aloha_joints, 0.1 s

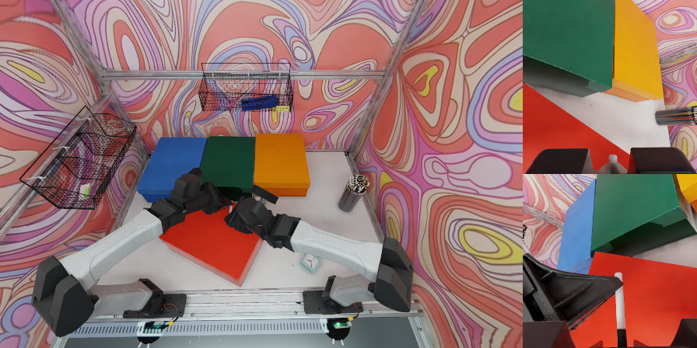R joints 60 78 59 -16 17 68, 218 45 205, 66 53 -54, 1 -71 -70, 32. L joints -33 73 56 -17 7 -54, 285 53 201, 62 -55 -56, 2 -71 71, 7. Camera -123 -52 866, 64 -2 -77, -2 -100 0
[-0.577, 1.279, 0.972, -0.299, 0.115, -0.942, 0.09, 1.040, 1.357, 1.035, -0.273, 0.297, 1.181, 0.44]

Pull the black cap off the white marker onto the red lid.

[-0.578, 1.273, 0.970, -0.299, 0.114, -0.942, 0.00, 1.037, 1.351, 1.022, -0.265, 0.295, 1.180, 0.24]
